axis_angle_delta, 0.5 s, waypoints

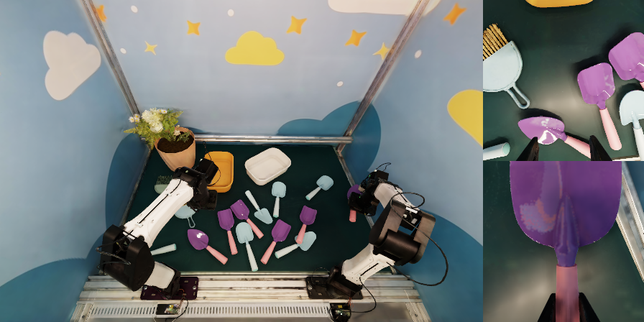R 300 -476 64, 18 -9 -98, -46 -89 -1, 21. L 262 186 153, 17 -8 -98, -7 -100 6, 44. Camera -116 70 872, 65 -3 -76, 0 -100 3

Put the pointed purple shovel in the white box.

right position: 10.7 16.8 3.3; rotation: 0.38 -0.64 -0.67 18.1; gripper: 0.7
left position: 0.0 0.0 0.0; gripper: 4.4
